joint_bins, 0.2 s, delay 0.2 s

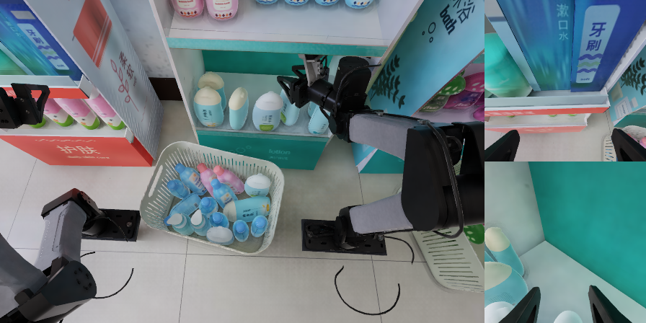R joints 10 85 35 31 -31 -9, 384 -160 363, 71 65 -28, 67 -74 -3, 51. L joints 39 38 66 -66 32 23, 187 363 516, 85 1 -53, 1 -100 -1, 92. Camera -99 -64 905, 39 2 -92, 5 -100 0

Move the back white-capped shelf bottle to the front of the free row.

129 128 132 112 132 122 141 128 128 128 128 128 128 255
